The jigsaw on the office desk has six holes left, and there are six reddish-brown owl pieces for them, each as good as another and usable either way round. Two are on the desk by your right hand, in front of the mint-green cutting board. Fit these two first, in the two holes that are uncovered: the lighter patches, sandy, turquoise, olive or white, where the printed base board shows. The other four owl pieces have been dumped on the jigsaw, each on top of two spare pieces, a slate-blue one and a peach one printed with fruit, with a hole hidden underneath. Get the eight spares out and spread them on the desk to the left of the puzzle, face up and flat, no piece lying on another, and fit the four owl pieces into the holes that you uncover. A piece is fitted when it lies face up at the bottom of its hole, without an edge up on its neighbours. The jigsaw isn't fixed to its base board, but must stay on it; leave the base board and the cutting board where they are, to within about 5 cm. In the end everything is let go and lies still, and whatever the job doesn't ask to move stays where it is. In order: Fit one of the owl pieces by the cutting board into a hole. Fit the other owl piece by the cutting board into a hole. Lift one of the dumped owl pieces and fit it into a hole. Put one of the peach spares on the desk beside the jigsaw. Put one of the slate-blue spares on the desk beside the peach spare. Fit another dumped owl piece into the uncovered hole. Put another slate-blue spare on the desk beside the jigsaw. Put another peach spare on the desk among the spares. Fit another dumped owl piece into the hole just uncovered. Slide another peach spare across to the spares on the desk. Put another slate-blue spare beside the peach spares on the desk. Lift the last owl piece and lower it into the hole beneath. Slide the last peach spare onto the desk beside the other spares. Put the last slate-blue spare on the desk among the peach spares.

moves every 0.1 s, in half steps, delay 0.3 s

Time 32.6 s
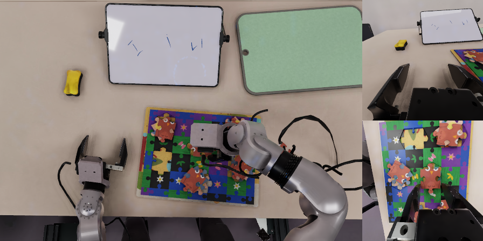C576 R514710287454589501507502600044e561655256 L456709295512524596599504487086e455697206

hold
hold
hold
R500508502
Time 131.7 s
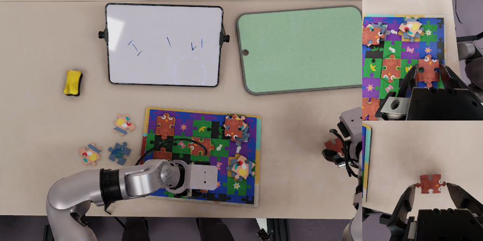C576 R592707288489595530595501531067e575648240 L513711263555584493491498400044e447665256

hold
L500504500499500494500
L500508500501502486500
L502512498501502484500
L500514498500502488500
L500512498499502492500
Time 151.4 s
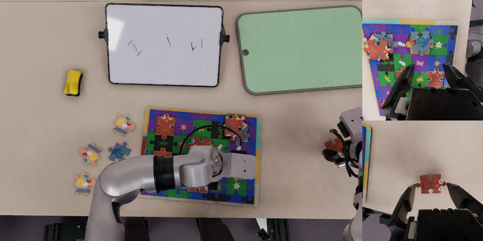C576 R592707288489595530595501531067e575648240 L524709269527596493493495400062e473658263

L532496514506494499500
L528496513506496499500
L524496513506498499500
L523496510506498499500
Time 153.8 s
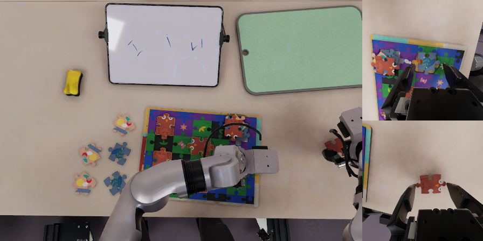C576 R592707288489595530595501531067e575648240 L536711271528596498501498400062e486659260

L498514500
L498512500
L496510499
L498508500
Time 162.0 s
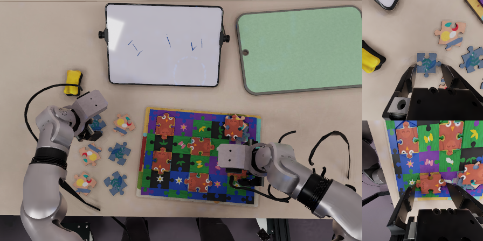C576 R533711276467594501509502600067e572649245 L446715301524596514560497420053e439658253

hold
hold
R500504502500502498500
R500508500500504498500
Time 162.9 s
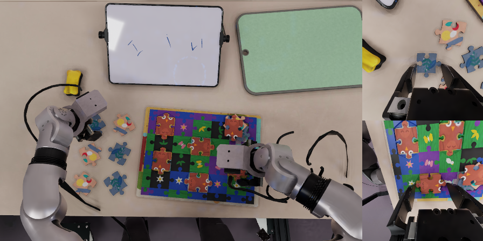C576 R532712276468595502510501600067e572650246 L446715301523596514560497420053e439658253

R503508496
R501506496
R501506496
R501506496
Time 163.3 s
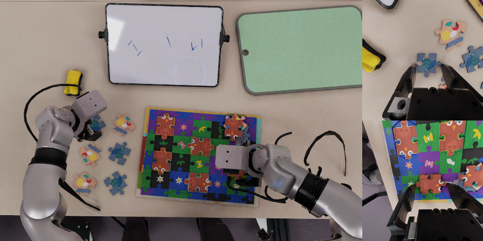C576 R532713276468595503510501600067e571650246 L446715301523596514560497420053e439658253

R503506496
R502504498
hold
hold
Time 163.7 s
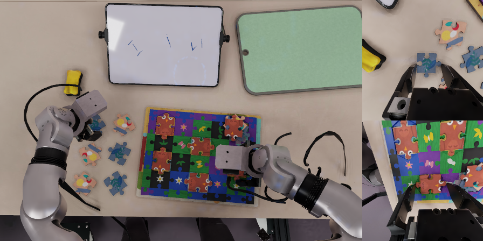C576 R532713276468595503510501599067e571651246 L446715301523596514560497420053e439658253

hold
hold
L500500500500500500514
L500500500500500500510
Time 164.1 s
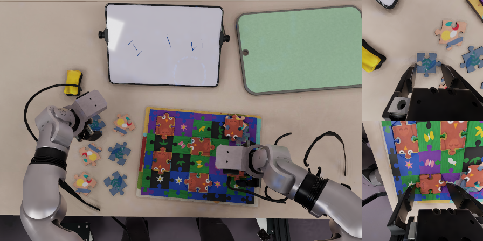C576 R532714276468595502510501599067e571651246 L446715301523596514560497420053e439658253

L500500500500500500506
hold
hold
hold
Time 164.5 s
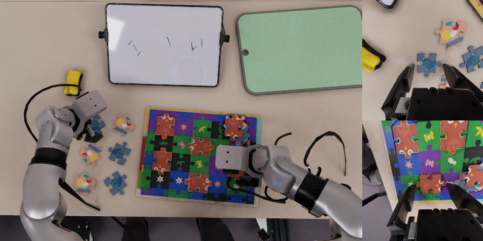C576 R532714276468595502510501599067e571651246 L446715301523596514560497420063e439657253

L500482500
L500464500
L502446502
L506440501
R500500500500500500514 L504460499
R500500500500500500510 L502482498
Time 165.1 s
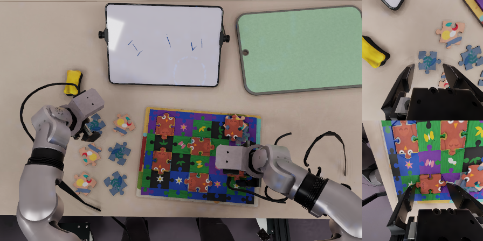C576 R532714276468595502510501599067e571651246 L445712301523596515561498421063e438656253

R500500500500502500506 L504496499
L502496502
L504496503
L504496503
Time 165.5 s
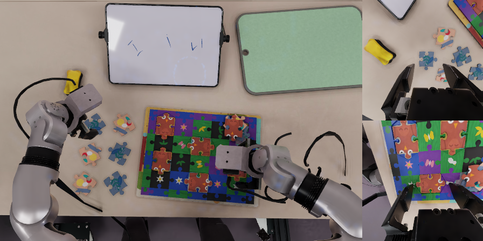C576 R532714276468595502510501599078e571651246 L446706301523596514561497421063e437652252

R498486500 L504498503
R498472500
R497462528
R494460552500498502500
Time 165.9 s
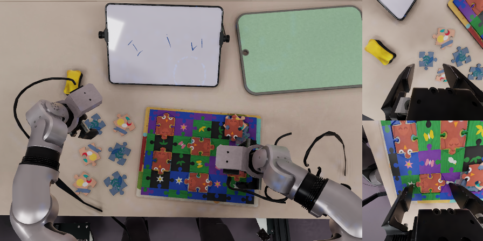C576 R532714276469595502511501599078e571650246 L446705301523596514560497420063e437652252

R497468558
R506488564
R505502562500498498500
R502506564
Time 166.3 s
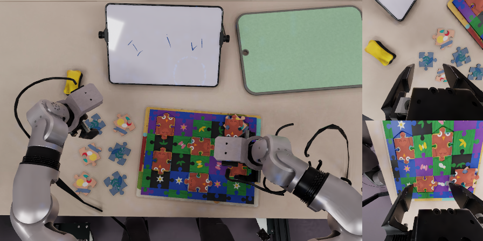C576 R530708281467594502510502599078e569649248 L446705301523596514560497420063e437652252

R508502542
R508502536
R506502534
R504504535
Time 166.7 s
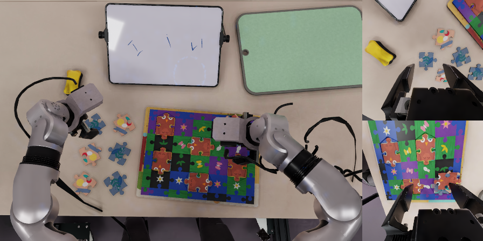C576 R530708290466594500509503600078e564650253 L446705301523596514560497420063e437652252

R507502530
R505500525
R504498523
R504498523
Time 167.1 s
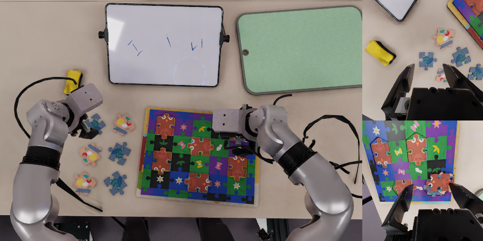C576 R530710295466594500509503600078e561651256 L446705301523596514560497420063e437652252

R504498523
R504498521
R505496515
R506496509
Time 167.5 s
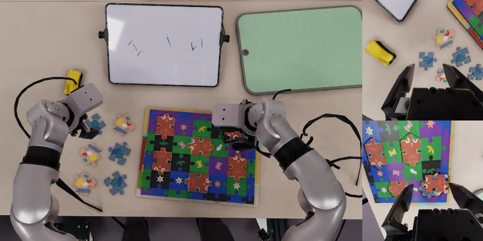C576 R530710298466594501510503599078e559652257 L446705301523596514560497420063e437652252

R505494507
R503494507
R503494505
R503494505
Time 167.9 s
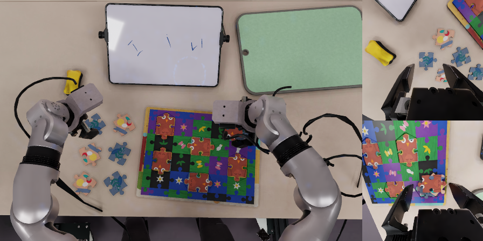C576 R530711299466594501510503599078e557653258 L446705301523596514560497420063e437652252

R502496502
hold
hold
hold
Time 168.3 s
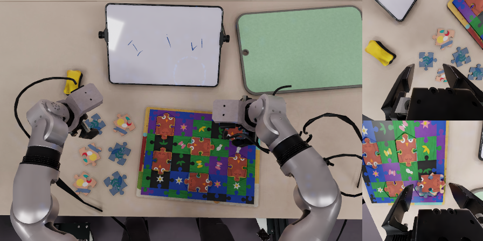C576 R530710300467594501510502600078e557653258 L446705301523596514560497420063e437652252

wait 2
R500504500
R500508500
R500512500500498500500
R498514498
R498514498
R500512498
R498510498
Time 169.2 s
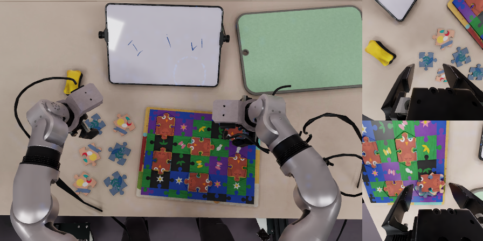C576 R530711300467595501509502600078e557653258 L446705301523596514560497420063e437652252

R500508498
R498508498
R498506498
R498506498
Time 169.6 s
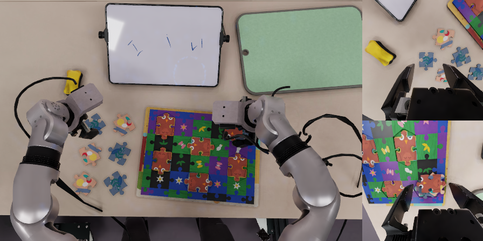C576 R530712300468595501508501600078e557654258 L446705301523596514560497420063e437652252

R500506498
hold
hold
hold
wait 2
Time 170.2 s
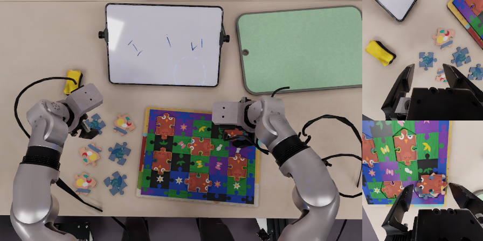C576 R530713300467595501508502600077e557654258 L446705301523596514560497420063e437652252

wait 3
R500500500500500500494
R500500500500500500494
R500500500500500500487
R500500500500500500487
R500500500500500500487
R500500500500500500487
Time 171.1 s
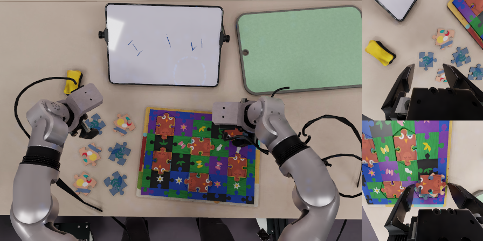C576 R530713300467595501508502600070e557654258 L446705301523596514560497420063e437652252

R500500500500500500494
R500500500500500500494
R500500500500500500494
R500500500500500500504
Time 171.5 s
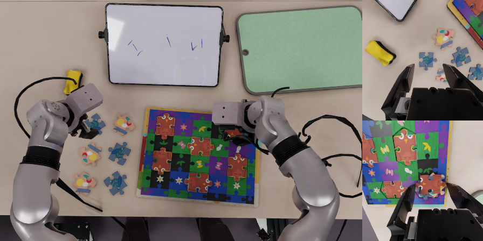C576 R530713300467595501508502600067e557654258 L446705301523596514560497420063e437652252

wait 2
R498490500
R500480500
R525468495500514500500
R550460491500528500500
R542468492500526502500
R539480489499530504500
